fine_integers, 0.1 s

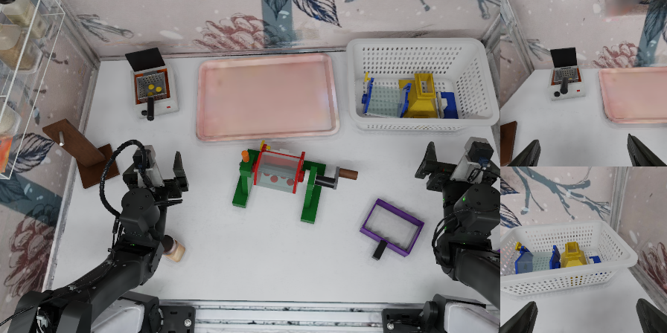R 343 -362 158, 97 -20 -17, -20 -98 -1, 94. L 340 283 151, 97 7 -21, 7 -100 -3, 81. Camera -11 7 905, 40 8 -91, 2 -100 -8
34295,-36220,15772,23006,-2389,19369,9420,33988,28286,15138,-23980,-523,-19260,8127

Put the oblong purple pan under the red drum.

34098,-35537,16092,24532,-180,18682,9420,32352,25763,16346,-24481,313,-18593,7403
